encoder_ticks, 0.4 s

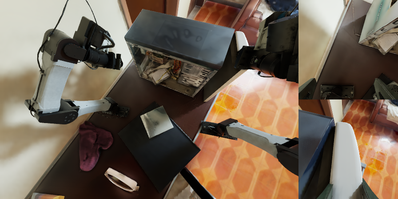R joints 34 67 94 -75 24 22, 255 -257 354, 74 1 -67, 4 -100 3, 37. L joints -26 65 91 -91 -12 -24, 197 292 295, 45 1 -89, 2 -100 0, 92. Camera -79 -2 713, 27 16 -95, 20 -97 -11
2438,2816,3121,1200,2321,2299,37,1751,2788,3079,1009,1913,1772,92

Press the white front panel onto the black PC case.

2592,2905,3217,1058,2546,2608,0,1751,2788,3079,1009,1913,1772,92
